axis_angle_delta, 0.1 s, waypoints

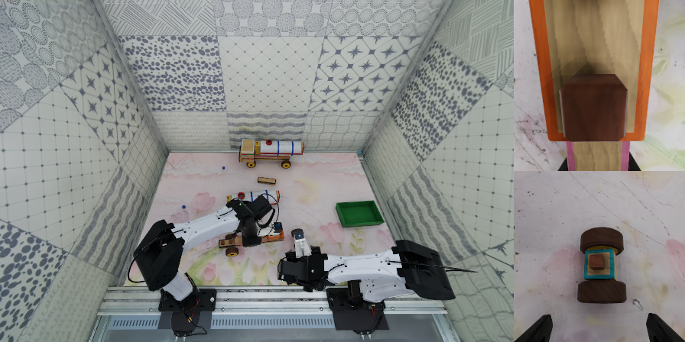R 155 -121 65, 70 -7 -71, 12 -97 20, 76. L 194 61 86, 3 -19 -98, -99 -11 -1, 31. Camera -112 59 894, 63 -1 -78, -1 -100 0

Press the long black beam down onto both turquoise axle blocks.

right position: 0.0 -0.1 -0.3; rotation: -0.61 0.79 0.09 1.3; gripper: 7.6
left position: 0.0 0.0 0.0; rotation: -0.64 -0.51 0.58 0.6; gripper: 0.0
